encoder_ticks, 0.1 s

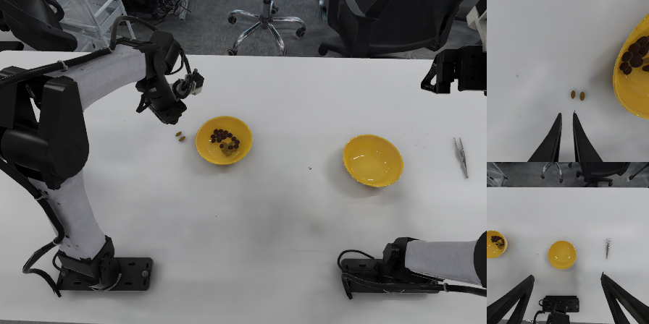R joints -14 78 99 -85 -7 -12, 276 -356 322, 47 1 -88, 0 -100 -1, 92. L joints -16 113 85 -55 0 30, 383 198 73, 13 -3 -99, -72 -69 -8, 13. Camera -81 2 715, 46 1 -89, 1 -100 -1
1888,2932,3179,1085,1969,1914,92,1860,3333,3012,1427,2049,2393,13

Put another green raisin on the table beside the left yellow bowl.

1888,2932,3179,1085,1969,1914,92,1829,3313,3039,1401,2039,2238,22
